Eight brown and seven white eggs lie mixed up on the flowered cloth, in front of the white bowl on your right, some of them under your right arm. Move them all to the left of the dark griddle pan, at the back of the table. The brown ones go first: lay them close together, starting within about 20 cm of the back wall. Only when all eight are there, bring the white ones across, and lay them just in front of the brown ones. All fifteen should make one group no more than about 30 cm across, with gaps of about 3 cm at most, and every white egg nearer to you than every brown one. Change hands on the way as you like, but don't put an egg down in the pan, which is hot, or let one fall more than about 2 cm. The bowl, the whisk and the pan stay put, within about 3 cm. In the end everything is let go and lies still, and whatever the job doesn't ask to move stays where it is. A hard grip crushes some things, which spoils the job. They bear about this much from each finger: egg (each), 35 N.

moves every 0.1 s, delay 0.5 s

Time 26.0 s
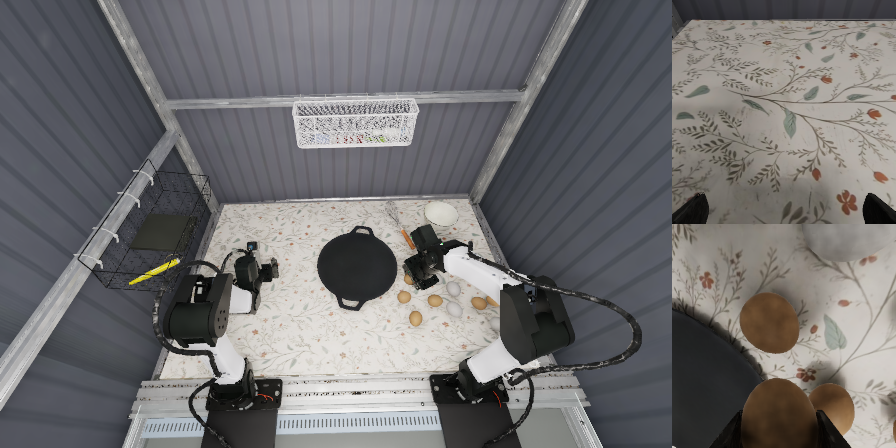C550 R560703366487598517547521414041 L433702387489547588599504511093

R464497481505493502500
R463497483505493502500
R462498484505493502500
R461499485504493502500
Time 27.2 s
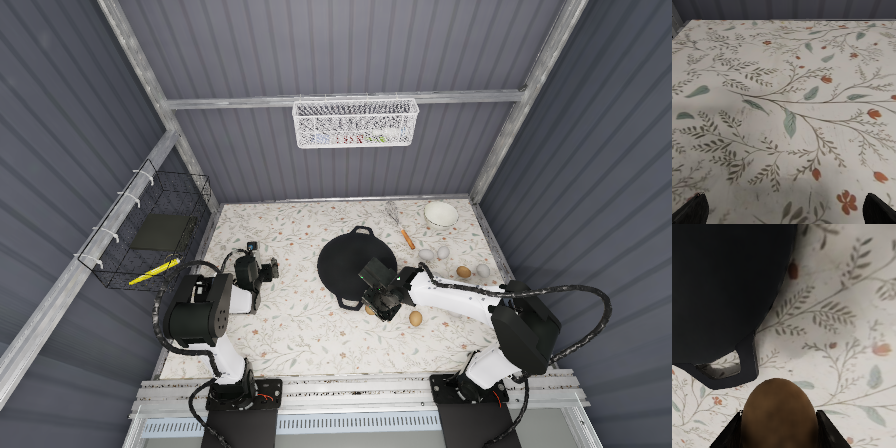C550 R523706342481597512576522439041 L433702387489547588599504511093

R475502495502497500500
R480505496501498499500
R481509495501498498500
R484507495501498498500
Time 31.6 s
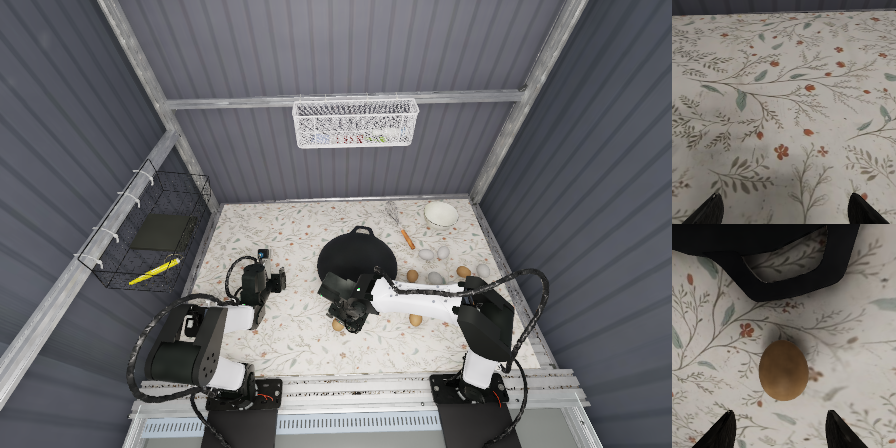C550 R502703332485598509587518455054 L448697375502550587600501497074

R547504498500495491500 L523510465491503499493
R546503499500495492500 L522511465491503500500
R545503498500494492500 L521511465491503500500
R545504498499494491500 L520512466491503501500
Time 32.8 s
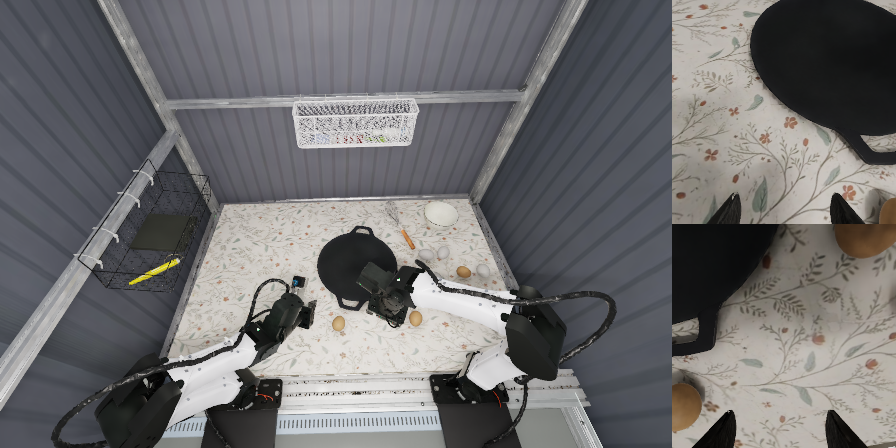C550 R531701335499599511592505461054 L479697346530560575595491469055

R530505493498495493500 L510500488497498501500
R527505493498495494500 L509499490497498501500
R528505493498496494500 L511498489
R526505492498496494500 L510497490498499501500
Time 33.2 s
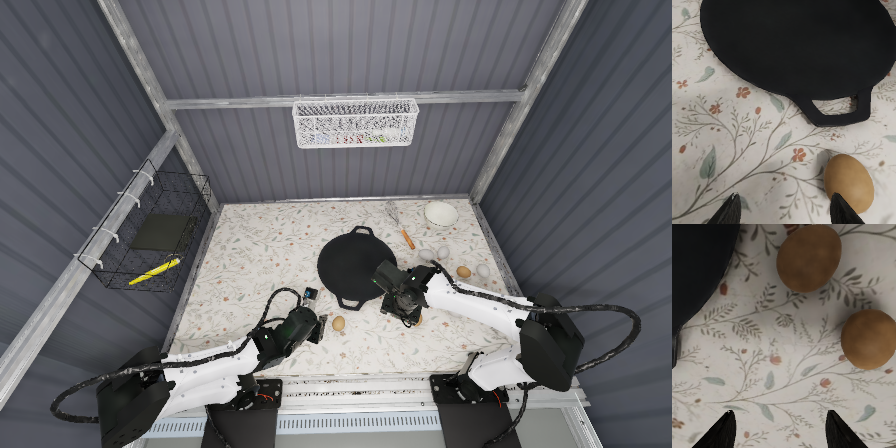C550 R542701336504599512593501463054 L488699335536564568592489462055

R523504492498497495500 L507497493
R520505492497497495500 L504497496500498502500
R519505491497498495500 L503498497
R518505491497498496500 L503498497500498502500
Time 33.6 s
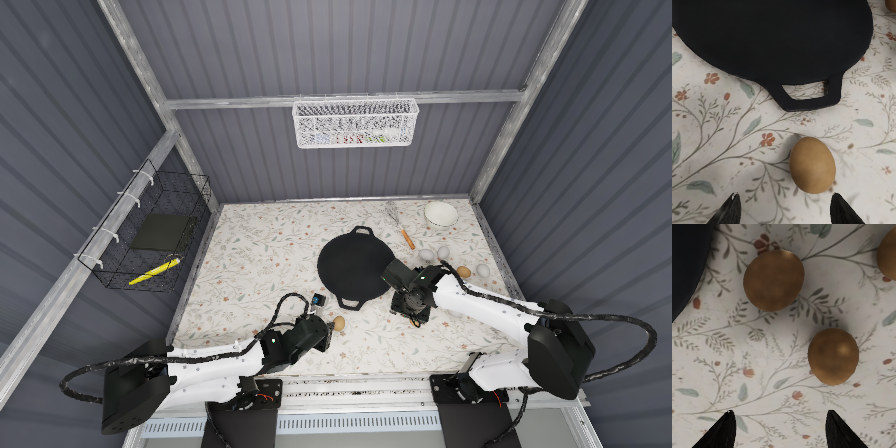C550 R550702336508599513594497466054 L495699329539567563590487459055

R518505490497498496500 L503498497
R518505491497498496500 L504497497
R516505491497498496500 L502497499
R514505490497499497500 L500497500501498502500
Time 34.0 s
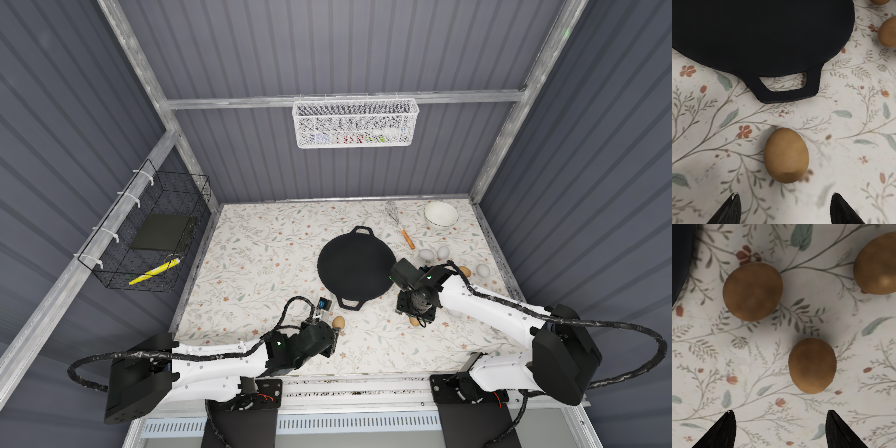C550 R554702337510599514595495468054 L498698325541568561589485457055

R512504490497499497500 L498497502501498502500
R511504490498499497500 L497498503501498502500
R510504490497499497500 L498497503501498502500
R510504490497499497500 L498497503501498502500
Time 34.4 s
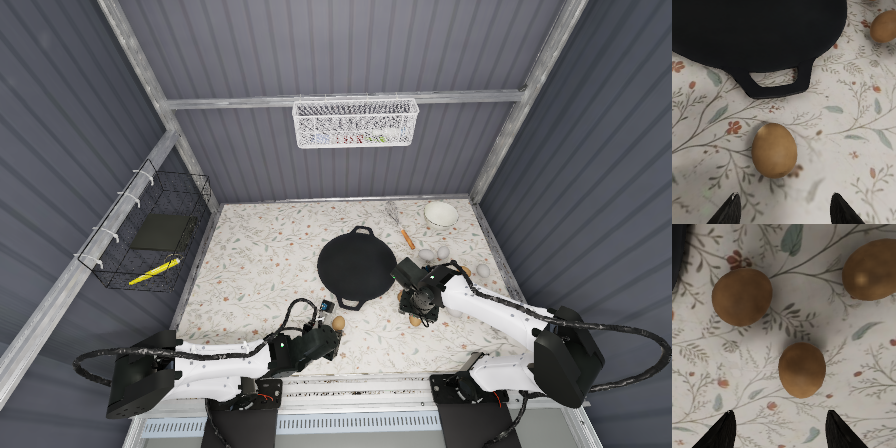C550 R556702337511598514595494469054 L500699323541568560589485456055

R508503492498499498500 L498497503501498502500
R506502495 L498499502
R503501497 L497501501
L498502500
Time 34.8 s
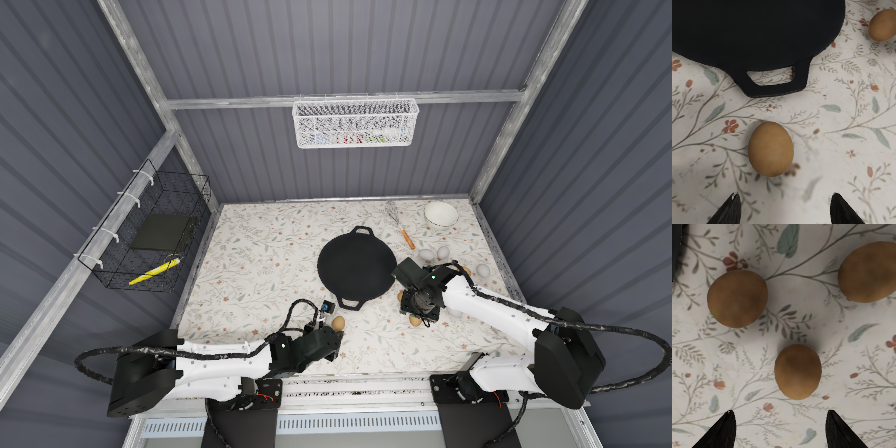C550 R557702337511598514595494469054 L501699323541569560589485456055

hold
hold
hold
R500508503501501501500 L503508504499499502500
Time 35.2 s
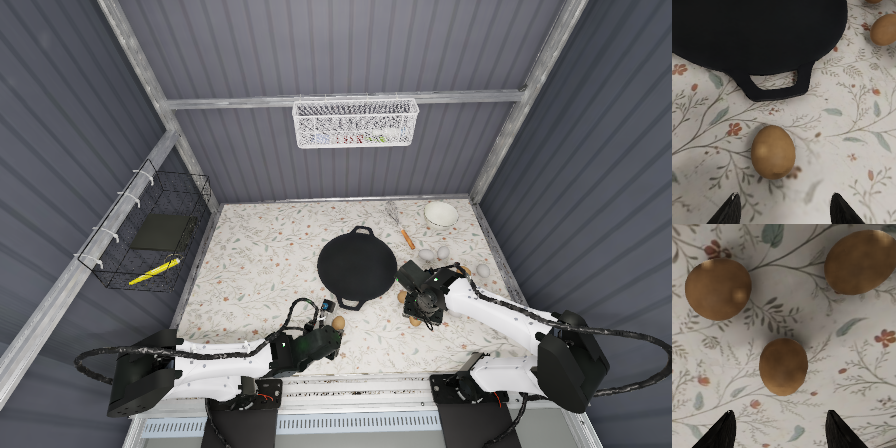C550 R559703335513598513595492470054 L500698324539569561590486458055

R501515505503502502500 L506515509498497505500
R501520508505502504500 L510523516497495509500
R498521512507502505500 L513523521496493509500
R495520515505502504500 L512520523497492508500
R493519516503502502500 L509518522498492507500
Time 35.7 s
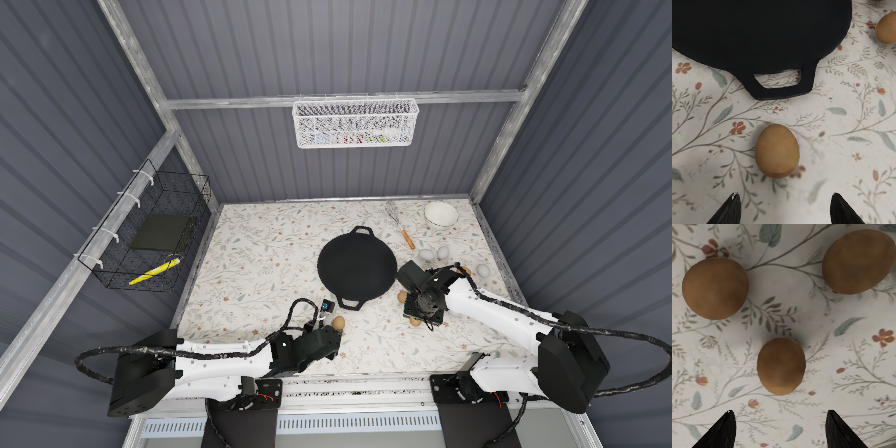C550 R559703334513598513595491470054 L500698324538569561590487458055

R493516514500502501500 L505513517499494505500
R495514510499501499500 L501510513499495504500
R496508508 L499504508500497502500
R495504507 L498502505
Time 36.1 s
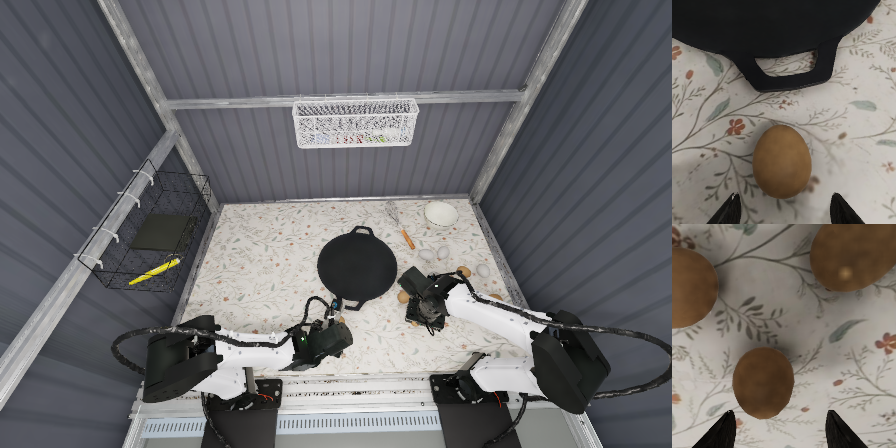C550 R562710334513598512594491468054 L503707327526577559592498462055

R495501507 L496502503
R496500506 L496502502
R496500506501501501495 L496502502500499501495
R496500505501501501495 L496502502500499501495
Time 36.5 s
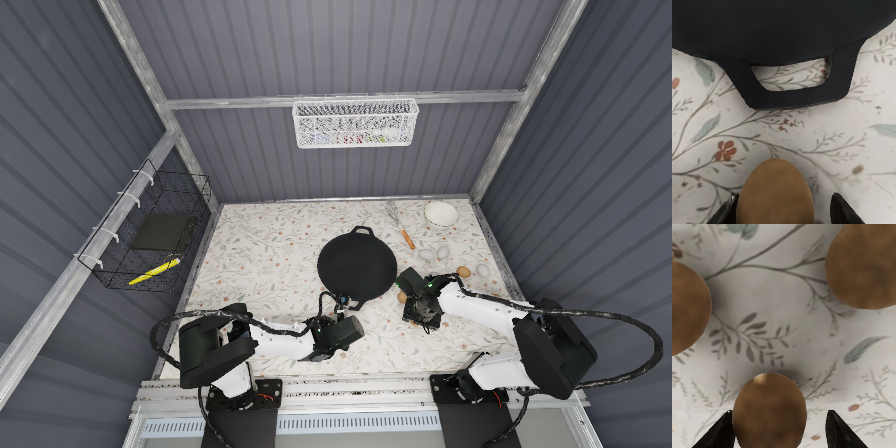C550 R561715336514598511594490467054 L505712332518579558594503466055

R496499505501501501494 L496502502500499501494
R496498505502501502494 L497502501500499501494
R497497505502501502494 L497502500499499500494
R497498504501500501494 L498501500499500500494
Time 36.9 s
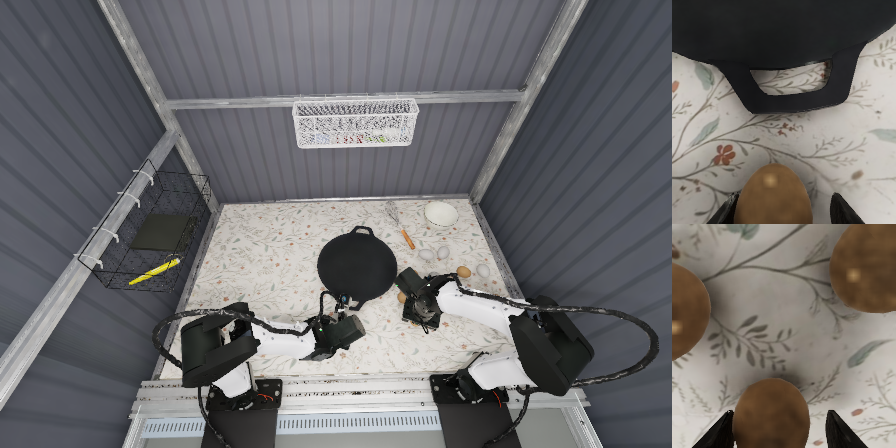C550 R561716336515598511594489467053 L506712333518579559594503467054

R498498502501500501494 L498501500499500500494
R499498501500500501494 L499501499499500500494
R500499500500500500494 L500501498499501500494
R500499500500500500495 L500501498499501500495
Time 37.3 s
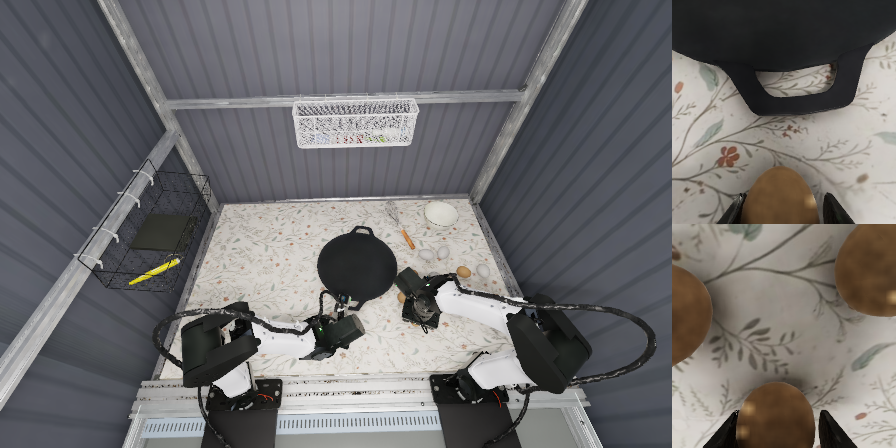C550 R561717337515598511594490467045 L505712333517579559595504468045

R500499500500500500507 L500501498499501500495
R500494500 L499490499499501500507
R500489499 L499478499
R500482499 L493469507500500500500
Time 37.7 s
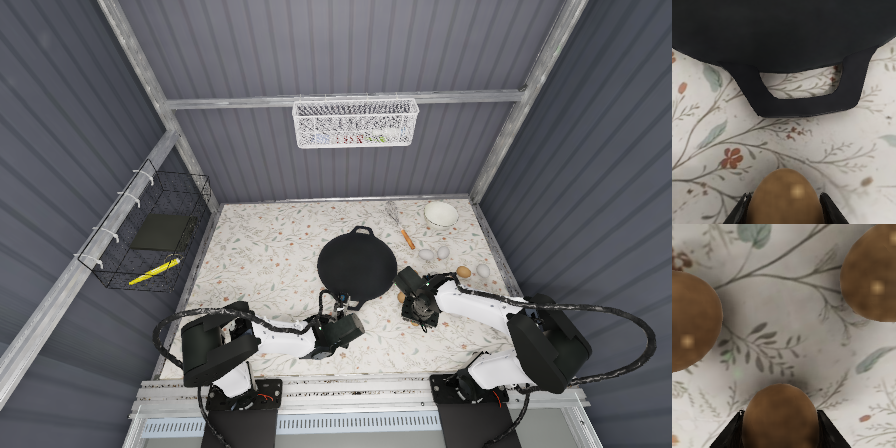C550 R560716337514598512594491466041 L505712334516579559595504469041

R501477497 L492461517501499498500
R501474496 L486468527501498498500
R502474494498501500500 L481479531
R498477492 L480489532500501501500
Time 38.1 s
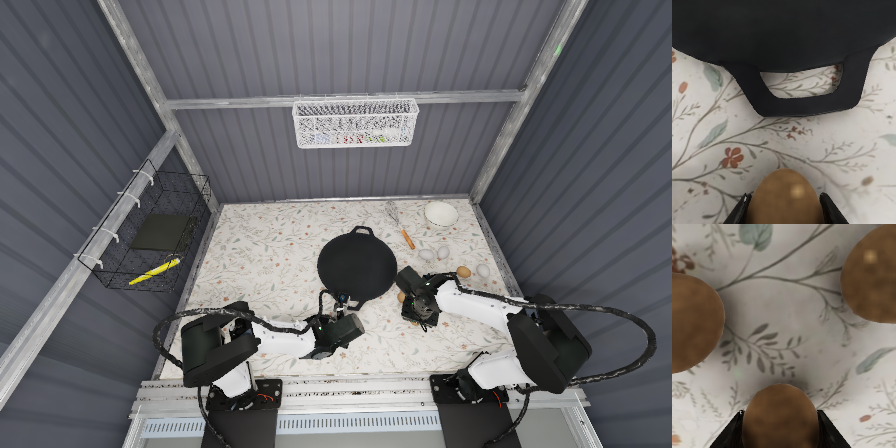C550 R560716338514598512594491466041 L505712334516579559595504469041

R494479491497502500500 L482492533500502500500
R487484490497502500500 L484491533501503499500
R482487489 L487490535502503497500
R479494489498502500500 L489489538503503496500
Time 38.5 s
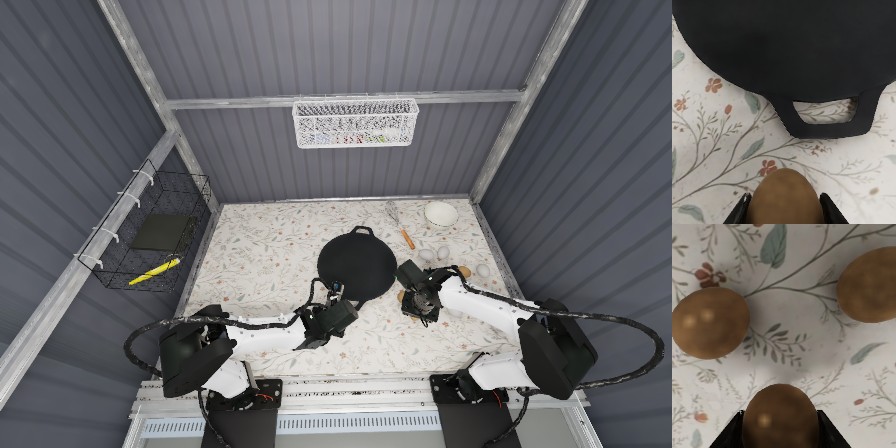C550 R559710339513598514594493466041 L501704338515579560596503473041

R478499490497503499500 L490489539504503496500
R478502491498504499500 L491489541504503496500
R477503493498504500500 L491488543504503496500
R478503493499504500500 L491487545505503496500
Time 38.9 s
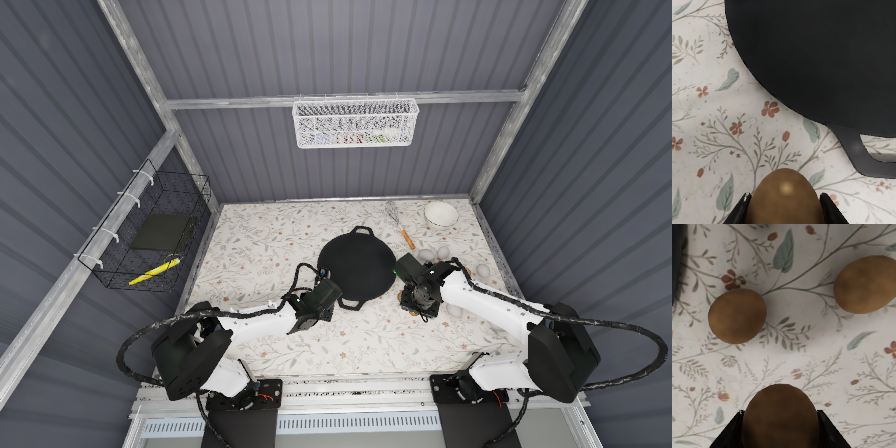C550 R557702340512598514593494464041 L490704349508581558597506478041

R478503494499504500500 L491487545506503496500
R476503495500504501500 L491488545506503496500
R475502496500504501500 L490487545506503497500
R474503496501504501500 L489486547506503497500
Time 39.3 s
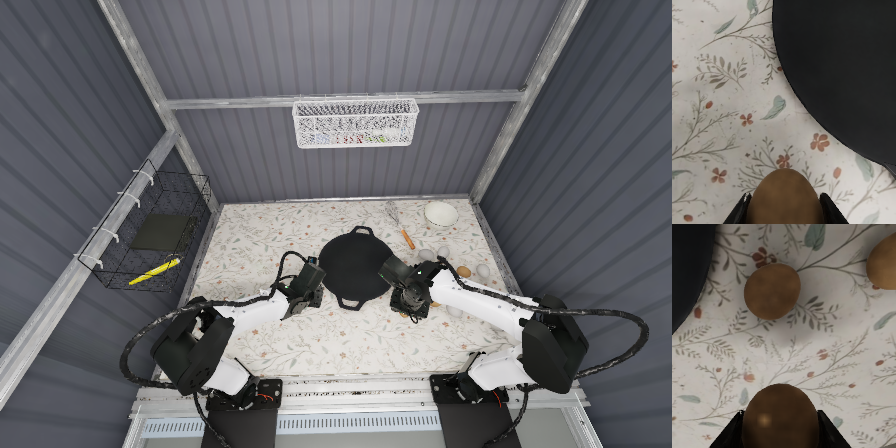C550 R550700338512598513593494465041 L481704359506582557598506481041

R474503497501503501500 L488486547506502497500
R474503496501503501500 L487487547506502497500
R475503497501503501500 L487488547506502497500
R474503497501503501500 L486487547506502497500
